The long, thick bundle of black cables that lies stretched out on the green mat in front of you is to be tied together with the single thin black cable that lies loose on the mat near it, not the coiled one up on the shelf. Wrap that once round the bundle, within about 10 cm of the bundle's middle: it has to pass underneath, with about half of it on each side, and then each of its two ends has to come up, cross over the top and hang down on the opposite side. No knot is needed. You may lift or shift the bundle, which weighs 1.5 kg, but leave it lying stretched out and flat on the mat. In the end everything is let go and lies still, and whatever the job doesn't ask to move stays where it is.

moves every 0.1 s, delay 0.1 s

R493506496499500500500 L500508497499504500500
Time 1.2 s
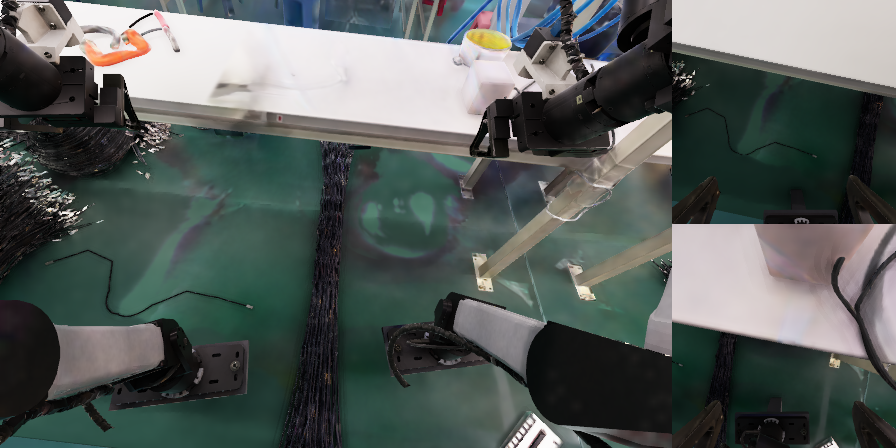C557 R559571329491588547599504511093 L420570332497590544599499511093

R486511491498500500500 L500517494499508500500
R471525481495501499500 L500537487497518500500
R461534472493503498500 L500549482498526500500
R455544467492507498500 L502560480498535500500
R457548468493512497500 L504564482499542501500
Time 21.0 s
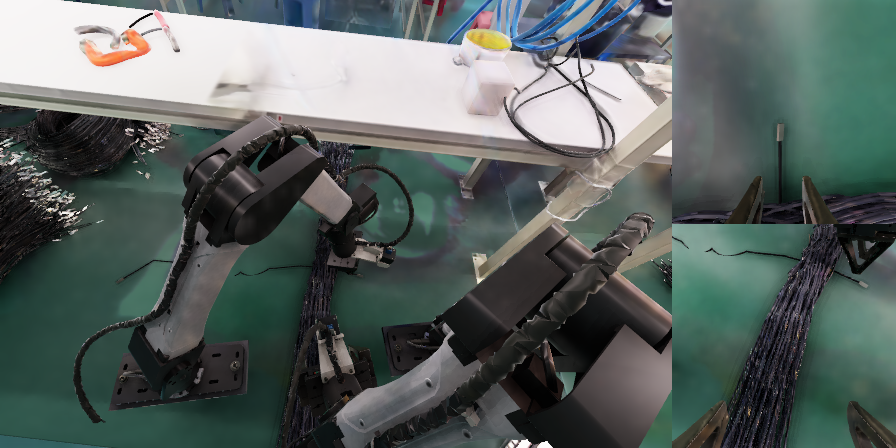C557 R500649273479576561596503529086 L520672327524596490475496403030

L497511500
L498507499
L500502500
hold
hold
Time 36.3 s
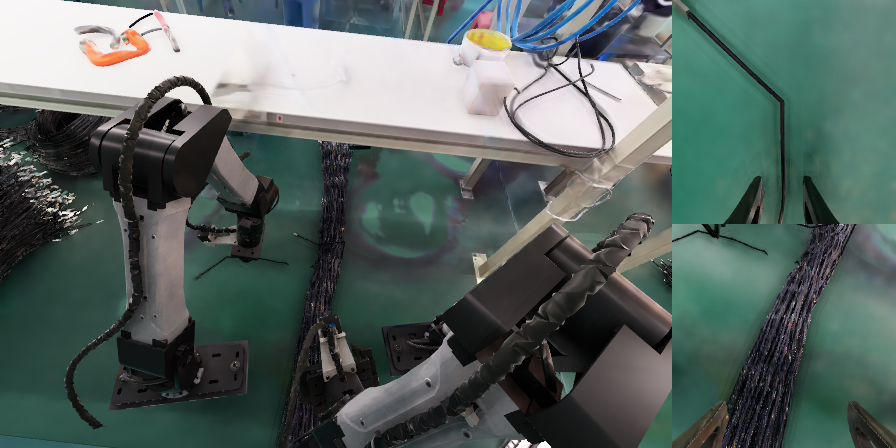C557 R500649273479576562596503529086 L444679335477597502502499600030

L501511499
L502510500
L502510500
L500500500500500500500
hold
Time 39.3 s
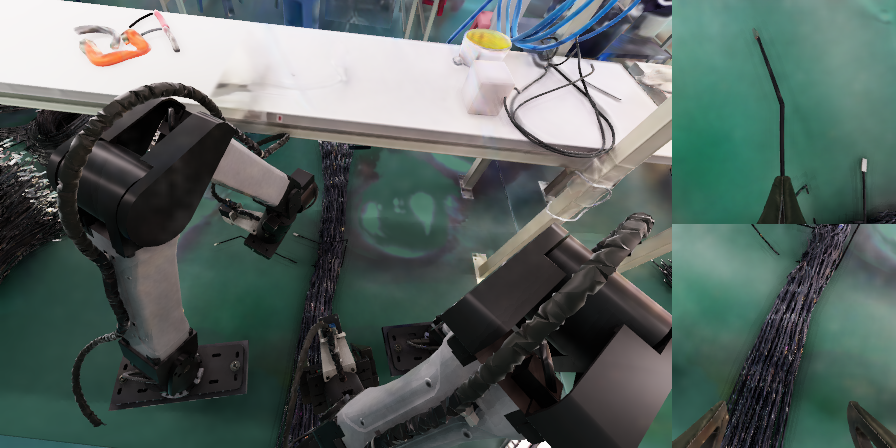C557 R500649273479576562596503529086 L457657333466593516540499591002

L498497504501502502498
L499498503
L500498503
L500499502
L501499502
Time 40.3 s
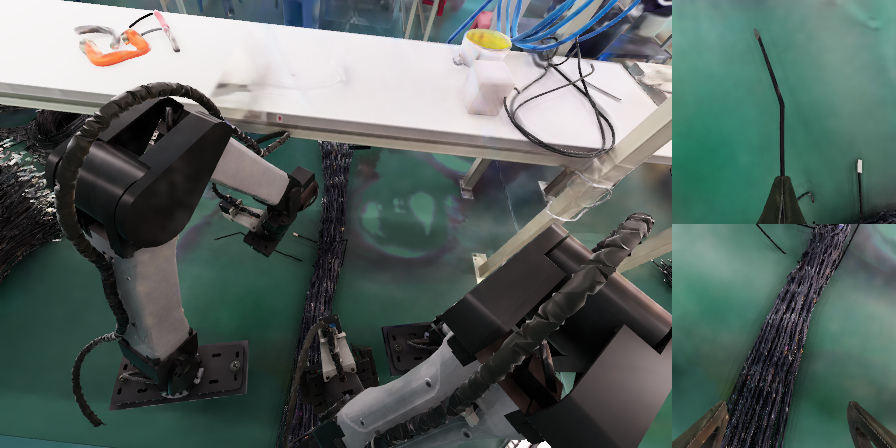C557 R500649273479576562596503529086 L457656334465592517542499591002

hold
L503499499501504500499
L506496499501509501499
L513492498502520502498
L519489497503530503499
L522488495504538504498
L525486497504543505499
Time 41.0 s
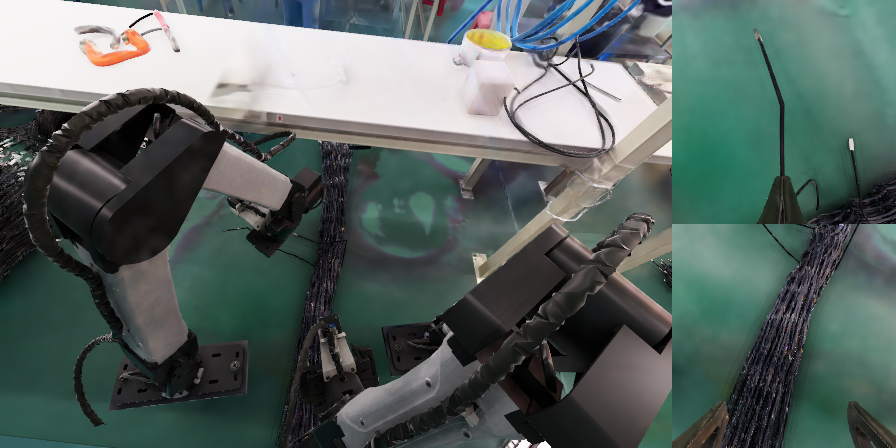C557 R500649273479576562596503529086 L462652334470591528563497577002

L527487499505545505498
L529487501506547505498
L532490500506548504498
L534492499506548503498
L539494498506549501499
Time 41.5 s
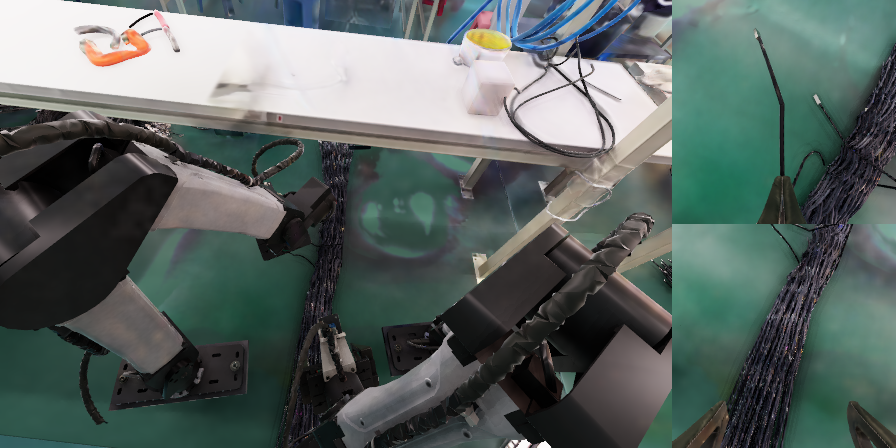C557 R500649273479576562596503529086 L473646334486588546595499531002

L543495497505549500499
L546496496504550498499
L548496495504551498499
L550500493503551498499
L552504490502552498499
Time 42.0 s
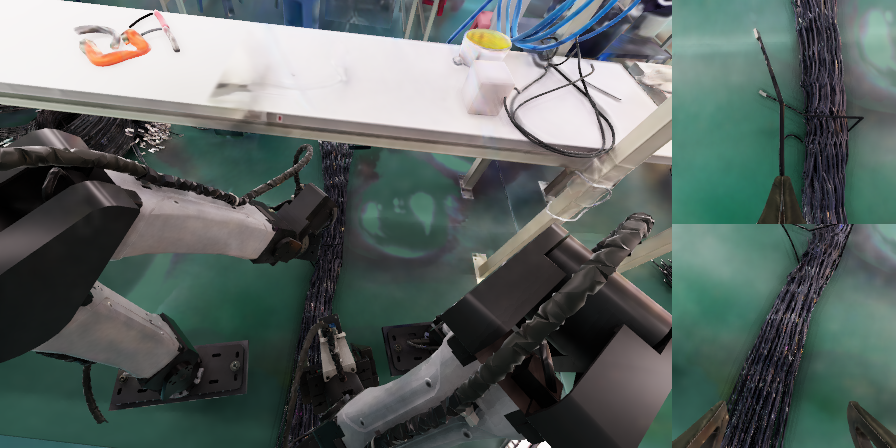C557 R500649273479576562596503529086 L487644333512587548597501474002

L555510488499552498499
L555517487497552500499
L557519487495552501499
L559515488496552499499
L555519487495551501499
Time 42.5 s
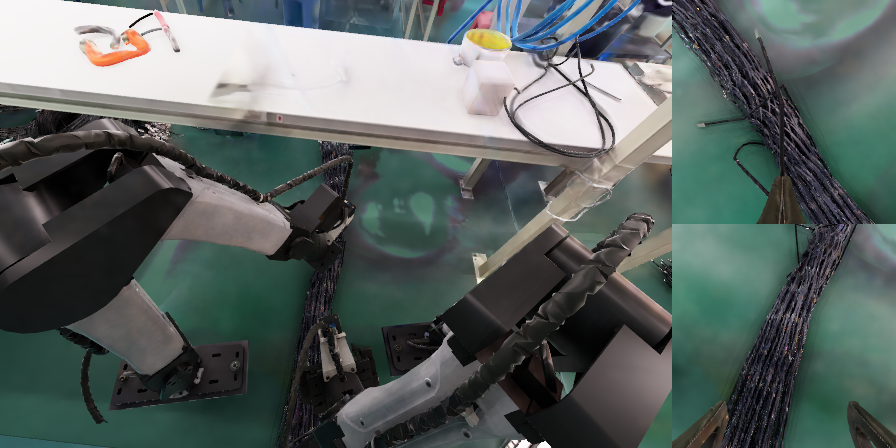C557 R500649273479576562596503529086 L505650329531590529566502425002

L547527483494549505499
L535536482493544510499
L525541482492539513499
L516544484492534515499
L510545485493530516499
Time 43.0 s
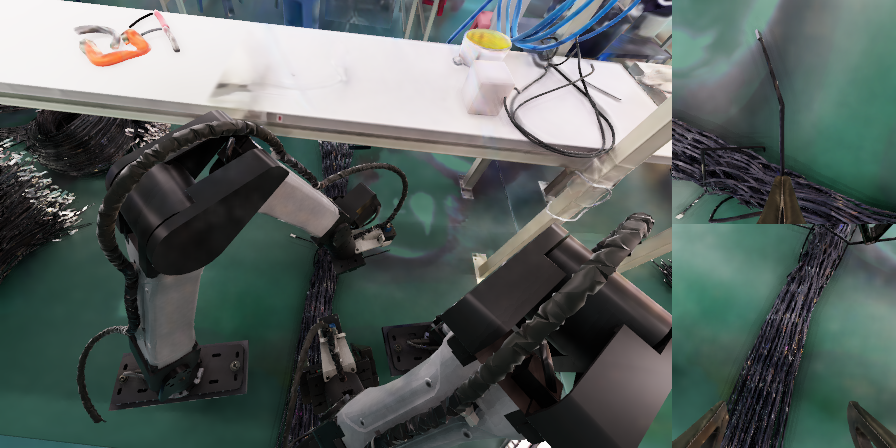C557 R500649273479576562596503529086 L520662327526596507522502402002

L506538486494524513499
L502531487495519511499
L500512490496512505531
L501497492497507500531
L499474492497503493520
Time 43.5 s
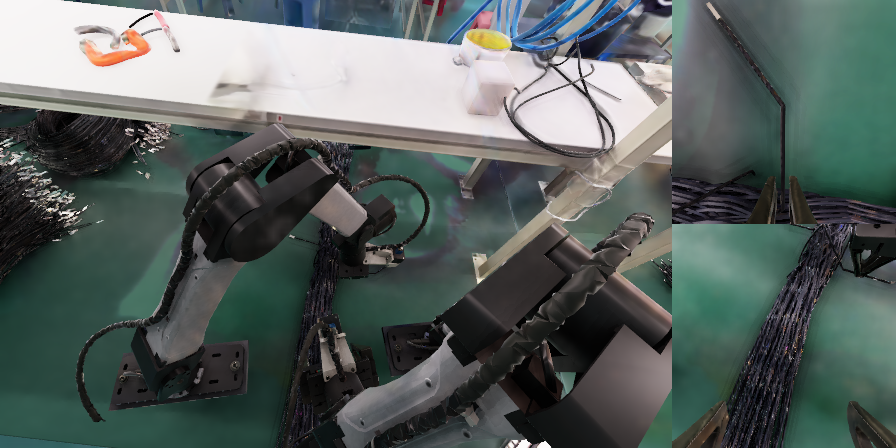C557 R500649273479576562596503529086 L521670324513599499501499400032

L499453494498501488500
L482443494498498484509
L465445496498495482509
L444462495496494483511
L438474495496495484507
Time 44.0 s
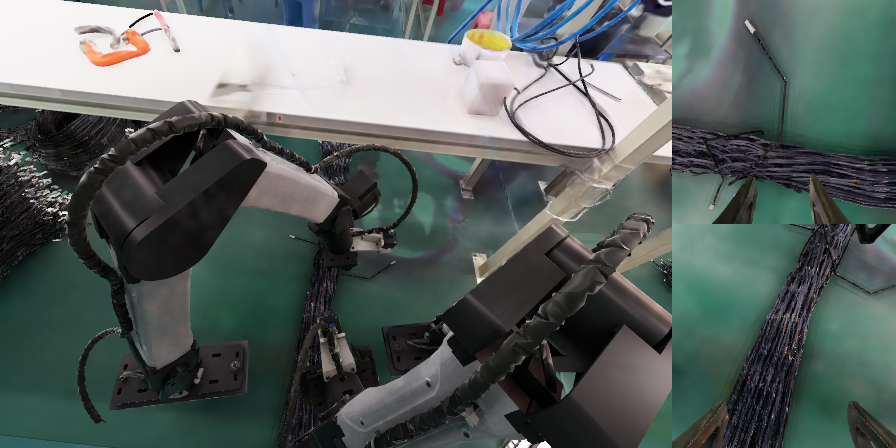C557 R500649273479576562596503529086 L509650324526597502507501400043

L437484495497497485508
L439489496498499486505
L445493497499501487506
L451495496499503487500
L468497494499505489500
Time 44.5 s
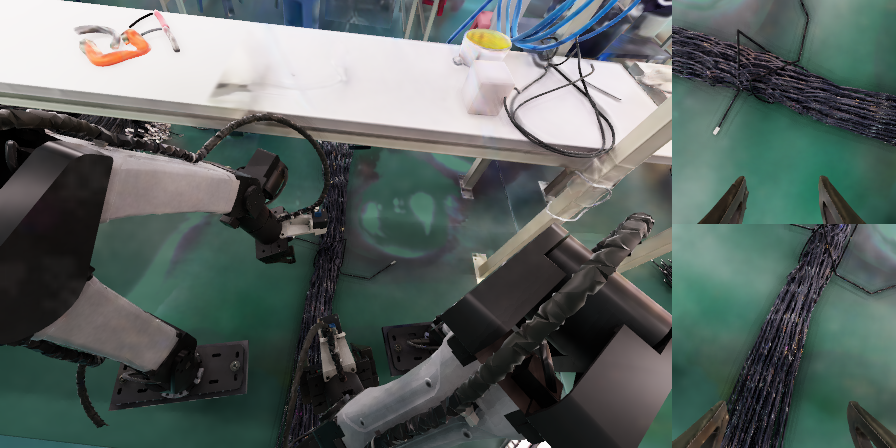C557 R500649273479576562596503529086 L478644326535593506520499402055

L481498492499507490500
L497499492499507491500
L506500492499506492500
L508500493499504492500
L509500494499503493500
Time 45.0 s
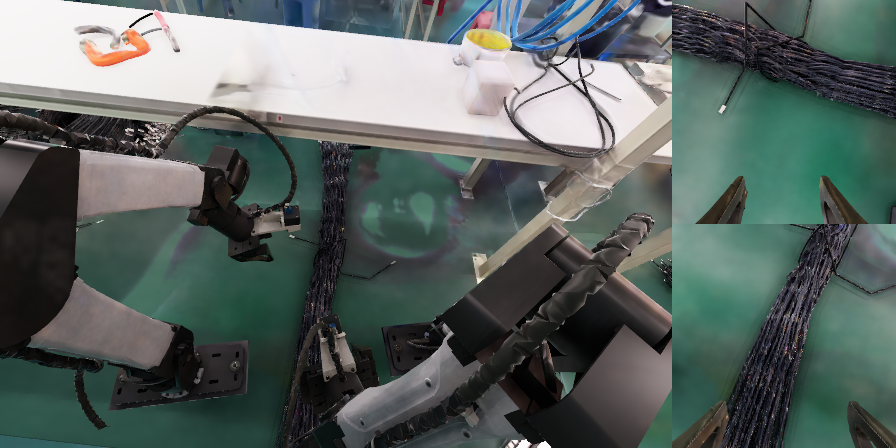C557 R500649273479576562596503529086 L472643325538592505516499401055

L508500494499502493500
L508501495499502493500
L507500496500501494500
L506499499500501496500
L504499501
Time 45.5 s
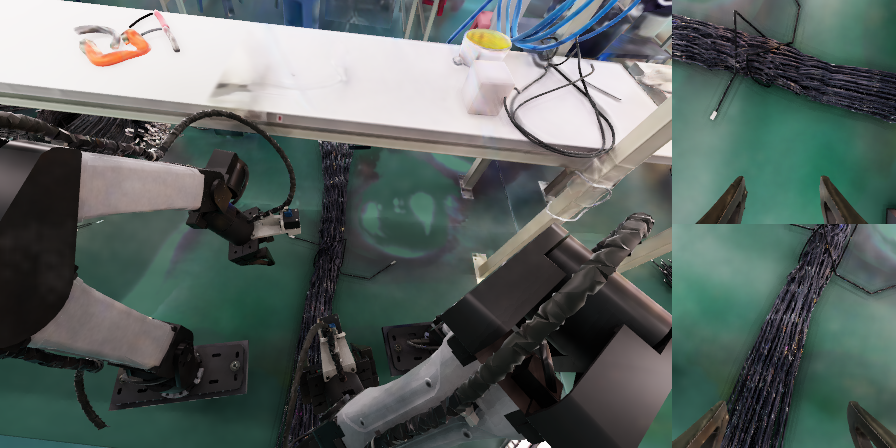C557 R500649273479576562596503529086 L473643323543590502515496401055

L502499503
L501499503
hold
hold
hold
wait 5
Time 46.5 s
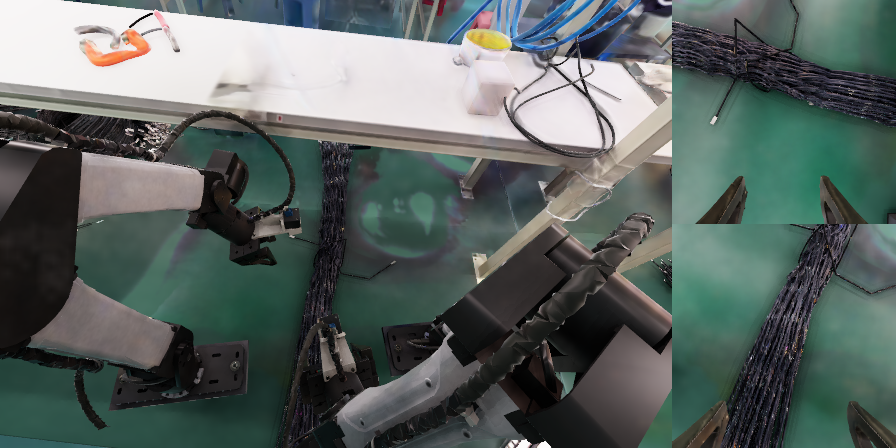C557 R500649273479576562596503529086 L474643324544590503514496401055

hold
hold
L499502499
L499502499
hold
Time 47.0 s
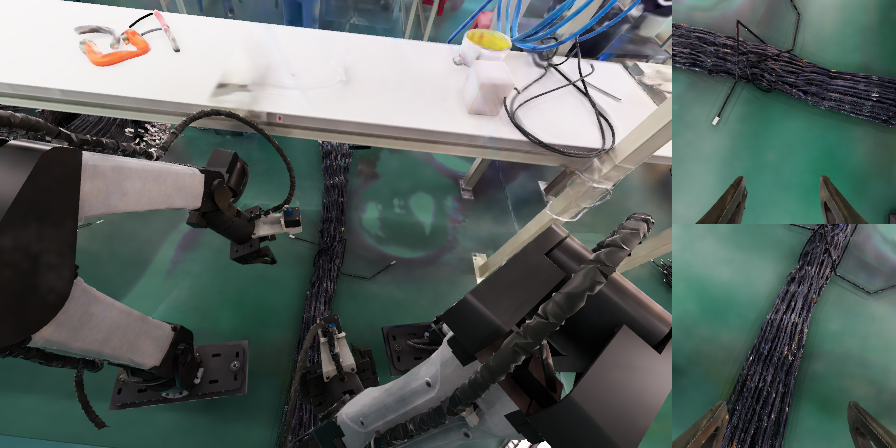C557 R500649273479576562596503529086 L474643324544590503514496401055

done
